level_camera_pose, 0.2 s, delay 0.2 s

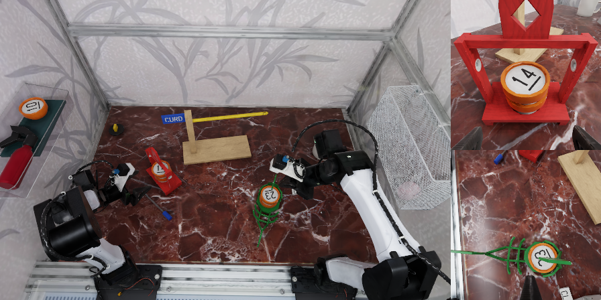R 175 720 371, -62 77 16, 23 -1 97, 0. L -296 859 458, 70 35 62, 67 0 -75, 82. Camera 945, 1 82 57, 100 -1 0
R544680343438577516523499597000 L426715364570535562567500425082

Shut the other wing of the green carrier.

R539680328441579517529501596000 L426715364570534562566500425083
